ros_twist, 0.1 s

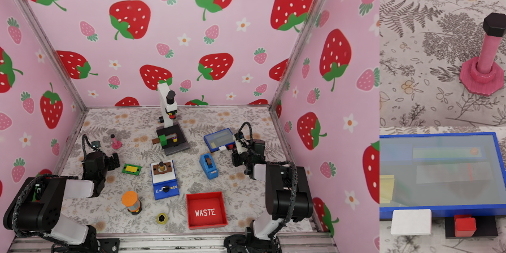R 392 -286 56, 76 28 -59, 35 -94 -1, 0. L 371 334 63, 85 24 -47, 25 -97 -4, 95. Camera -141 -67 884, 64 -1 -77, -2 -100 -1

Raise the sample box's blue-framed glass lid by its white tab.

right_twist: {linear: {x: 0.023, y: 0.002, z: -0.012}, angular: {x: -0.01, y: -0.04, z: -0.02}}
right_gripper: {position: 0.000}
left_twist: {linear: {x: 0.000, y: 0.000, z: 0.000}, angular: {x: 0.00, y: 0.00, z: 0.00}}
left_gripper: {position: 0.095}
